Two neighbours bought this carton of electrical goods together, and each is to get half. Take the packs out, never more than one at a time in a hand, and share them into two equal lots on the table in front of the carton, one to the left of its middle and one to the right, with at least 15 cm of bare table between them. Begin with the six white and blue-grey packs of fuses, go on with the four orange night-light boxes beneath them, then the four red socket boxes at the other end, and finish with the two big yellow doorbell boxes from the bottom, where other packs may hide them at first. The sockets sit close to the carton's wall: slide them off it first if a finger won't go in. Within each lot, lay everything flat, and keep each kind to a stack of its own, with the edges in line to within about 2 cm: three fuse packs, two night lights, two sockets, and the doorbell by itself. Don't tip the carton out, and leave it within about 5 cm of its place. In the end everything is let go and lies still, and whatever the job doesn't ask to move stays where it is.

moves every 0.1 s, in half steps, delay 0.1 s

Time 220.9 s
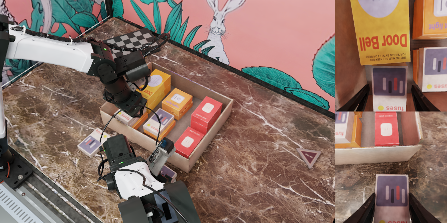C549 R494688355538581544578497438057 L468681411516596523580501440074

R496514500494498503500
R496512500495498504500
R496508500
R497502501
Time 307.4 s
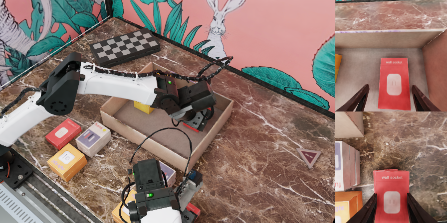C549 R507684326532590528577493437052 L518687411532577555583506445076

R485514515505494507500 L512518502500500491500
R485512510503496506500 L504522502
R487508507502496505500 L497524501
R487502507501496507500 L493524501
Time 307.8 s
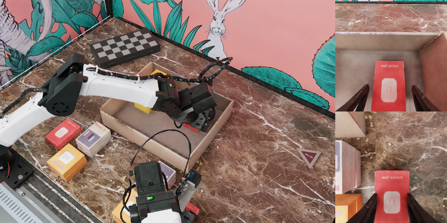C549 R507686328531590530578494438052 L521688412535575556583502445076

R488502505501498507500 L493522501
R488502505501498507500 L491524500
R488502505501498507500 L491522500
R489502503 L493518501
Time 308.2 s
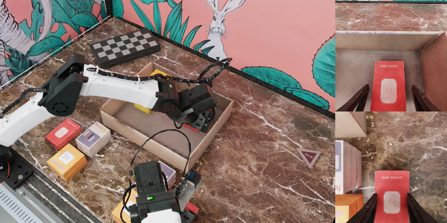C549 R506686328530590531578495438052 L521689412535575556583502445076

R492500502 L497510501
R495500502 L499504502
hold
hold
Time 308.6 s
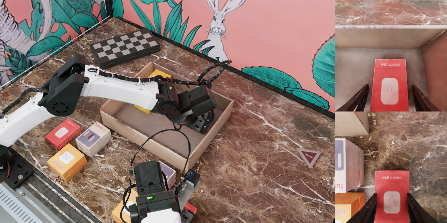C549 R505687328528591531579497439052 L520691412535576556583502445076

hold
hold
hold
R502498501501500498525 L501500498498500499494
R502498501501500498525 L501500498498500499494
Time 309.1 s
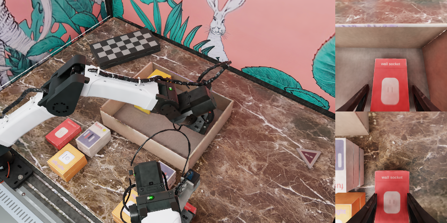C549 R505687328528591531579497439056 L520691412535576556583503445075

R502498501501500498516 L501500498498500499489
L501500498498500499489
L501500498500500500489
L501500498500500500489
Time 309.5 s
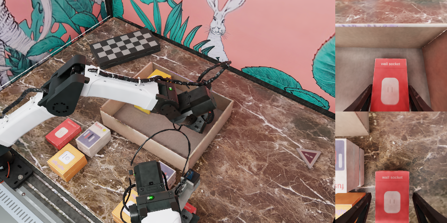C549 R505687328528591531579497439076 L520691412535576555583502445060

L501500498500500500489
L500500500500500500489
L500500500500500500489
L500500500500500500494
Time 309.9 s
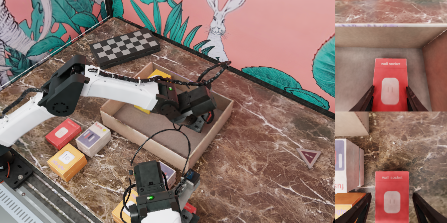C549 R505687329528591531579497439076 L520691412535576555583502445051

L500500500500500500494
L500500500500500500494
L500500500500500500504
L500484500
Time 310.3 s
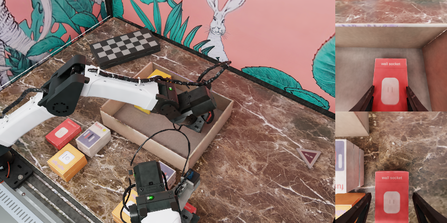C549 R505686329528591531579497439076 L520691412535576555583502445051

L500470500
L500424500
L500380500
R500482500 L474346502
R500466500 L443336501
R501418503 L381372498
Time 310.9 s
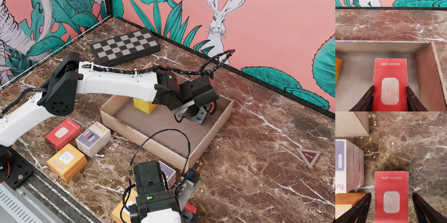C549 R505686329528591532579497439076 L520680411534576555583503445051

R500380504 L347396498502502496500
R506384553502498496500 L333424504502502492500
R512414592503498490500 L349436513503504486500
R517468631503496486500 L361446515505504482500
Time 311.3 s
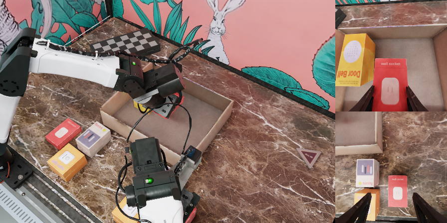C549 R505666336528588539579502438076 L492671409529580553583507444051

R516496658507492483500 L364450509506504480500
R504496681519490485500 L362454499505506482500
R493478700530490486500 L361456494507506483500
R476474707532492487500 L362460483506506485500
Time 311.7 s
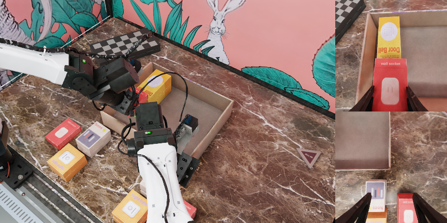C549 R506668358534587536580494440076 L465669409531579553583505444051

R467476704531494489500 L357466474507506488500
R453480695528496490500 L359474459505506491500
R444482687525496491500 L353482449505506496500
R438484682522496489500 L349494436
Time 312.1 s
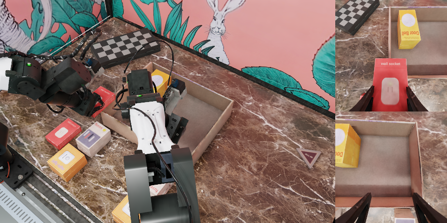C549 R500667389537580547582496442076 L441665404537576553582500443051

R438488677521498491500 L343506428503504504500
R442494669519498490500 L356538439502500508500
R447500655517498489500 L364566457503494511500
R463510612508500489500 L404576485506488514500
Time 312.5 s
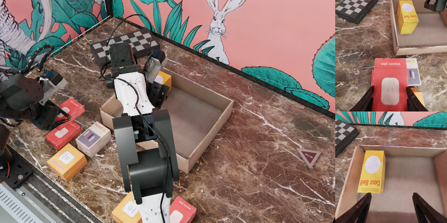C549 R489665419538573557583500444076 L421666391546574549577495436051

R477516574500500491500 L438564506508484511500
R493516530495500493500 L468530522508482502500
R504512509494500494500 L487504520509488496500
R507512499496500495500 L495490518510492494500
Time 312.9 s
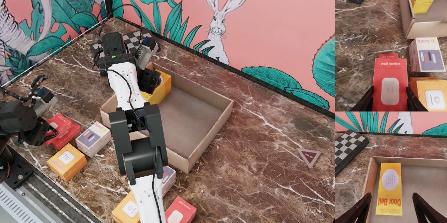C549 R484666432540570559583500444076 L411677388539578549578500438051

R506510501 L496490516509494496500
R505508503 L497490514509496496500
R505508503 L497490514508496498500
R504508502 L496492512508496498500
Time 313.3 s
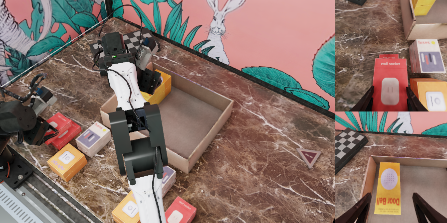C549 R484666431541570559583498444076 L411677389540577550579499439051

R504508502 L495496509504498500500
R503508504 L497498505
R503508504 L496500503
R501506503
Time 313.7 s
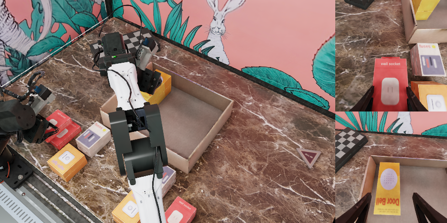C549 R484666431541570558583497445076 L411676390540575553581499441052

hold
R501496503
R501494503
R499494502
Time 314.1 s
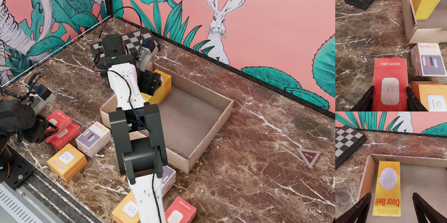C549 R484668431541570558583497445076 L411676390540575553580500440052

R499496502
R499494502
R499496502
R499496502
R500496500
hold
R501514512500504500507 L510516510
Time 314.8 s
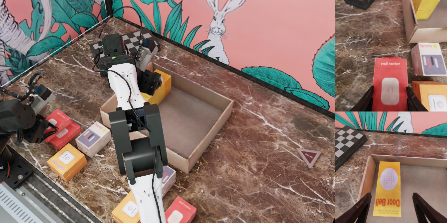C549 R484667432541570558583497445076 L411676390539575553580501440052

R499532522500506500507 L518530521
R499548524500506500500 L525538520
R501564512496506500500 L537534511499508493500
R502560501496504500500 L543522500498512490500
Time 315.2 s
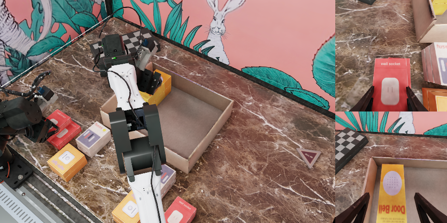C549 R484671435542569559583498444082 L410681395533576556583504444051

R502548501 L536516496498510490500
R503542499 L531510494498508490500
R502544496 L526510493496506491500
R502538496 L522506493498504492500
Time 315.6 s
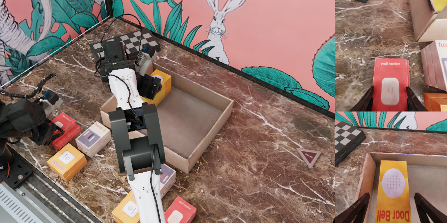C549 R483676436542569558582498443082 L412685395536575555581504442051

R503534495 L521502495498504492500
R503526495 L519500494497504494500
R504526493 L519500494497504494500
R504528493 L517500493497504494500
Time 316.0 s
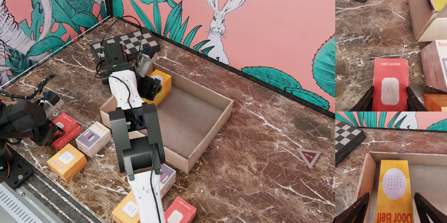C549 R483677436542569559582499443082 L412686395536575555581504441051

R503528490 L517500493497502494500
R502524492 L514500494496502495500
R503518495 L512500495496502495500
R501508498 L510498494496502495500
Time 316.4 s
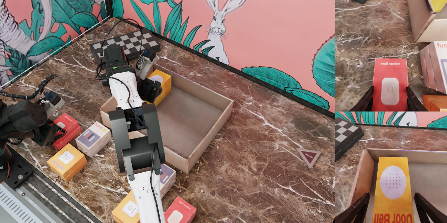C549 R484679435543570558582497443082 L413686395537575555581503441051

L507500495496502495500
L505500496
hold
hold
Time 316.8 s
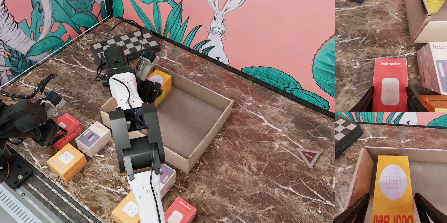C549 R484680435543570557582497442082 L415686395539575554580501440052

hold
hold
hold
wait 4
R501500498500500500494 L497500501502500501525
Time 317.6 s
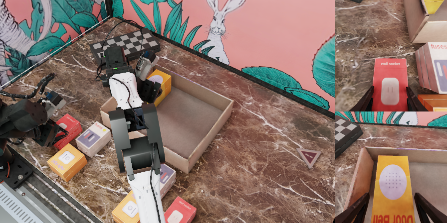C549 R484680435543570557582497442082 L415686394540575553580500440052

R501500498500500500494 L497500501501500503525
R500500500500500500489 L495502502501500503516
R500498500500500500489 L492502502
R500498500500500500489 L494502503
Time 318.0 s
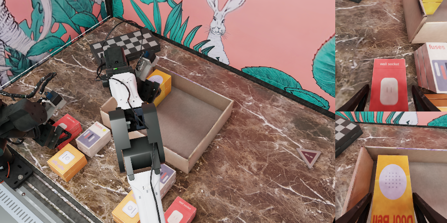C549 R484680435543570557582497442071 L415686394541575553580499440076

R500498500500500500489 L494502503
R500498500500500500489 L496502503
R499498502501500503489 L496502503
R499498502501500503489
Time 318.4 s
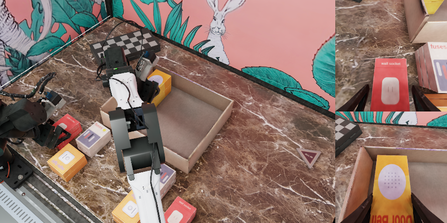C549 R484680435543570557582497442061 L415686394540575553580499440076

R497498501502500501494
R497498501502500501494
R497498501502500501494
R499498502499500502504
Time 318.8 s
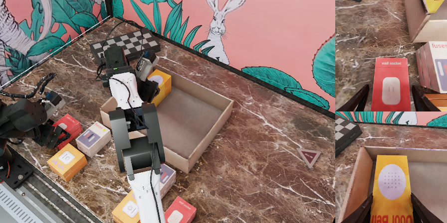C549 R484680435543570557582497442061 L414686394540575553580500440076

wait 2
R497482501
R497464501
R505424487 L500482500
R512386473 L500464500
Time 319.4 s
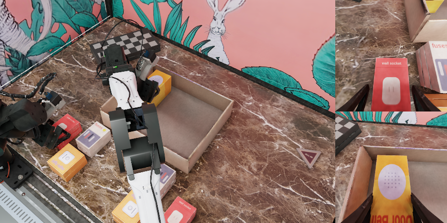C549 R484679434543571555581495442061 L414686394540575553580500440076

R535388421 L511418506
R554380377512500502500 L527372512
R572386348517502502500 L574380539493498501500
R573394362528502503500 L609420563482500513500
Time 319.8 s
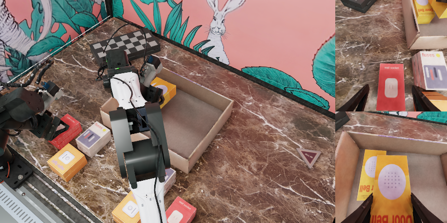C549 R490675416545576548581488443061 L416674396539574554581500442076

R566418376529502504500 L643470576474504520500
R563444373525500504500 L674482577472510510500
R562456370521498502500 L691474576477512497500
R563456368521498502500 L692468582479508493500
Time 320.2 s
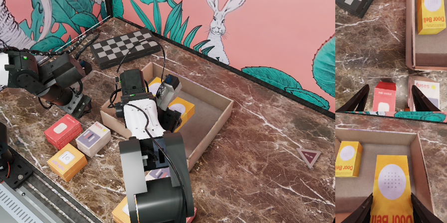C549 R502669389546574549579491440061 L434671409520587545584508446076

R563456368520498501500 L686470585479506493500
R562458365520496501500 L675480584475504500500
R563466364516496499500 L656494573471502507500
R562476357512496499500 L642500566467502514500
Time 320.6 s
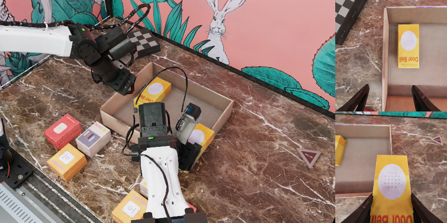C549 R514665364546572552578496437061 L464668426521591536584503445076

R562488354505494498500 L598510538473502513500
R560500348501492498500 L555518516480502512500
R549532361497488496500 L508516489483502511500
R535562378495484497500 L501504485488502505500
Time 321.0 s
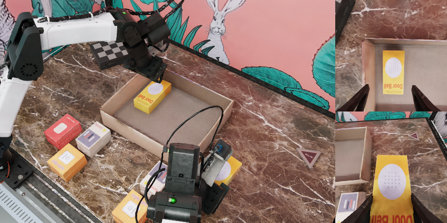C549 R528662338549569554573501432061 L482670436516594528584502445076

R506578433492478498500 L502500488492502502500
R486570484494472499500 L505498491494502499500
R474536523498468499500 L508496493
R485502528507476495500 L510496494
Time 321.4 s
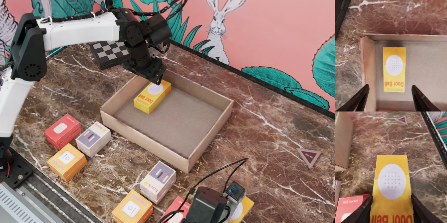C549 R532676322548573549573498432061 L481670435514596526583503445076

R497476528514484491500 L509498496
R501474528514488491500 L506500497
R502474526514490491500 L504504497
R503476524514492491500 L501504498
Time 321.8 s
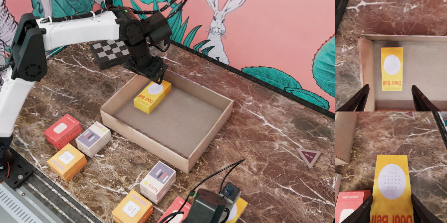C549 R530677323544574550576498435061 L482669435515596524583501445076

R504476522514494491500
R504482518510496494500
R502490513506496497500
R502496505
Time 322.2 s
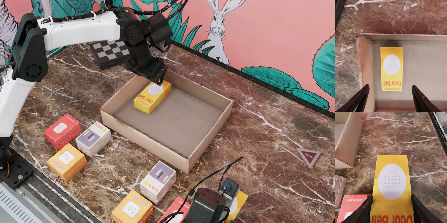C549 R530674325545570555578499438061 L482670435515596524583501444076

hold
R499504497
R499504497
R500504496
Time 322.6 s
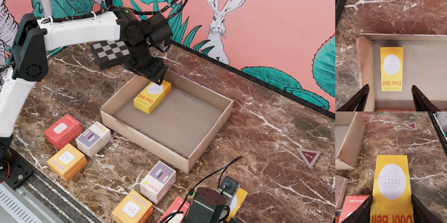C549 R530674326545569557579499439061 L482670435515596524583501444076

R502502496
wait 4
R504520497 L507526504500498500507
R510538498 L512554507502498501507
R515558497 L514582507
R519562503 L511604506
R515544510505496496500 L506592506
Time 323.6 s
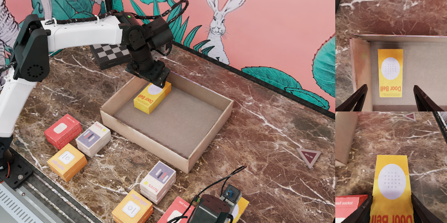C549 R532682324545572553577499436061 L483676435515596524583501444082

R511528517507494495500 L508568506
R508508520508494493500 L510546507505498496500
R509500518510496494500 L508540506
R507502513507498495500 L503534504
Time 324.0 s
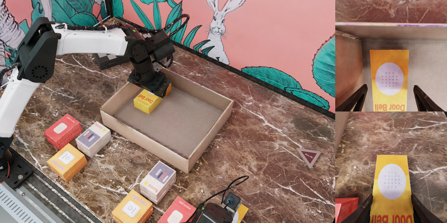C549 R533690324545572553578499437061 L484686436515596524583501444082

R503506511506498497500 L501524503
R502504508 L499518502
R501500507 L497518501
R500498504 L496518500
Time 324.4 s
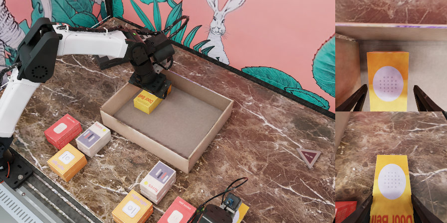C549 R534691325546570555578499437061 L485687436517595525583500444082

R500498504 L494518499
R500498504 L494518499
R500498504 L496512500
R500498504 L497506501
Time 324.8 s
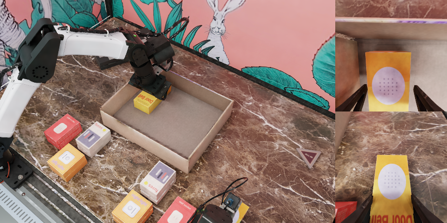C549 R534691325545570555578499437061 L484689436516596524583500445082

hold
hold
hold
hold
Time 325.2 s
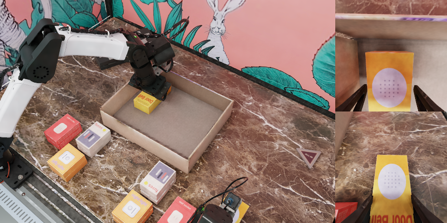C549 R534690326545569556578499437061 L484689436515596525584501445082

hold
R500502500498500499518 L500498500500500500494
R500502500498500499518 L500498500500500500494
R499502497498500499511 L500498500500500500489
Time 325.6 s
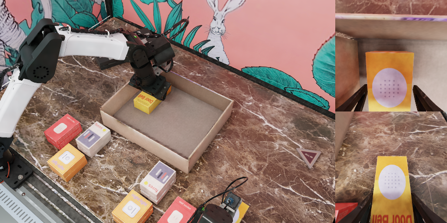C549 R534690326546569556578499437072 L484689436515596525584501445078

R497508494 L500498500500500500489
R495510493 L500498500500500500489
R495510493 L500498500500500500489
R495510493 L500498500500500500489
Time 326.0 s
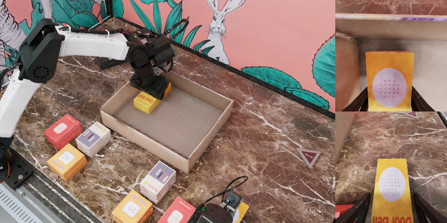C549 R535689326547568557578499438078 L484689436515596525584501445063

R495510493 L501500498498500499489
R497508494 L501498498498500499494
R497506496 L501498498498500499494
R497504496 L501500498498500499494
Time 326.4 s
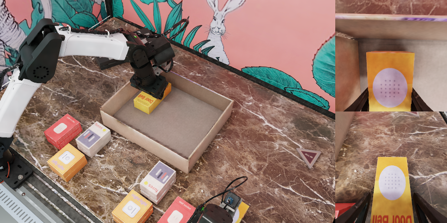C549 R534690326546569556578499438078 L484689436515596525584501445061

L501500498498500499504
R500482500
R500464500
R502412501 L502482496
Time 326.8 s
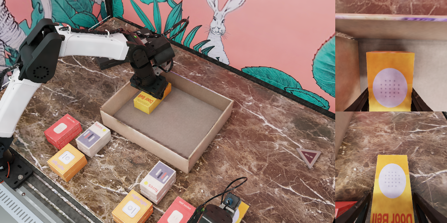C549 R534691325545570555578499438078 L484689436515596525584501445061

R505358507 L502466496
R505358507 L501418498
R500392500 L503370499
R494460490494502506500 L471346491
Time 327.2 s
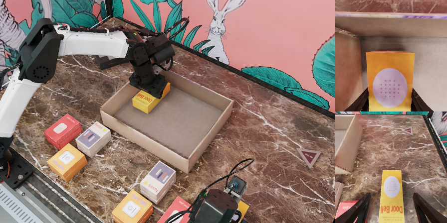C549 R535671327547566558578499438078 L483685436513596524584502446061

R492492489492502507500 L431348477
R497496494 L367392452499502502500
R501488498 L337420445500504500500
R504482502 L324448448504506497500
